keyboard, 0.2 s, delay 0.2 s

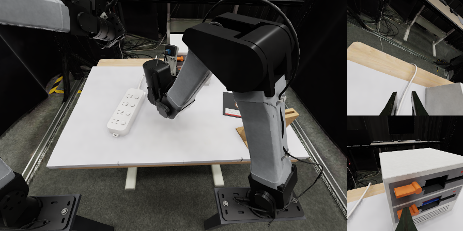R 15 349 514, 30 8 95, 95 1 -31, 0. L -199 269 594, 5 51 86, 86 -46 22, 21. Camera 465, 2 78 63, 100 -2 0

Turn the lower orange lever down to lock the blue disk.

R> a1 f3 w4
